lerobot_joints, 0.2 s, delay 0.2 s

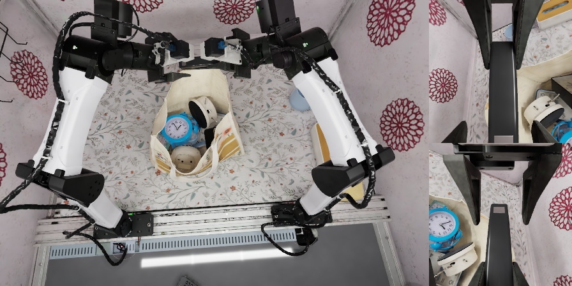R joints 22 103 119 -59 -40 -62, 372 -31 379, 29 80 -52, 89 -2 46, 23. L joints -21 108 124 -63 38 67, 384 41 366, 28 -77 -57, -88 3 -47, 61. Camera -9 -17 845, 33 -1 -94, -7 -100 -1
{"right_j1.pos": 21.8, "right_j2.pos": 103.4, "right_j3.pos": 119.5, "right_j4.pos": -58.8, "right_j5.pos": -39.9, "right_j6.pos": -61.6, "right_grip.pos": 24, "left_j1.pos": -20.9, "left_j2.pos": 107.7, "left_j3.pos": 124.4, "left_j4.pos": -62.9, "left_j5.pos": 38.0, "left_j6.pos": 67.4, "left_grip.pos": 65}

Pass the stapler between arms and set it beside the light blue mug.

{"right_j1.pos": 19.9, "right_j2.pos": 101.9, "right_j3.pos": 117.5, "right_j4.pos": -58.1, "right_j5.pos": -41.5, "right_j6.pos": -62.3, "right_grip.pos": 0, "left_j1.pos": -16.6, "left_j2.pos": 107.1, "left_j3.pos": 128.8, "left_j4.pos": -70.6, "left_j5.pos": 40.4, "left_j6.pos": 71.3, "left_grip.pos": 66}
